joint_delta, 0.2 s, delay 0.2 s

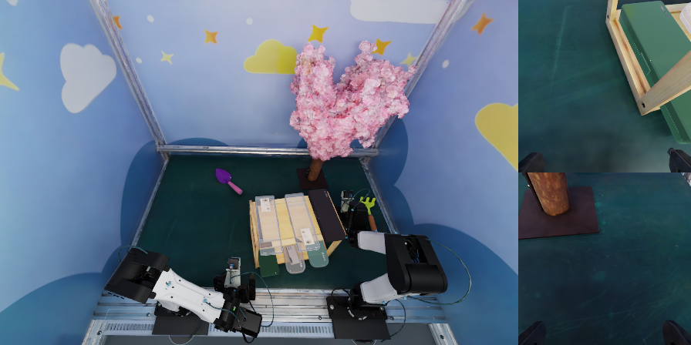R joints -1 88 25 29 3 -1, 376 -317 69, 83 -7 -55, -6 -100 4, 92. L joints -105 78 34 -53 -50 -107, 83 117 72, 76 -12 -64, -8 -99 10, 92. Camera -123 57 899, 64 -1 -77, 1 -100 2

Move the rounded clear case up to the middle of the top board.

L463695666418489399500
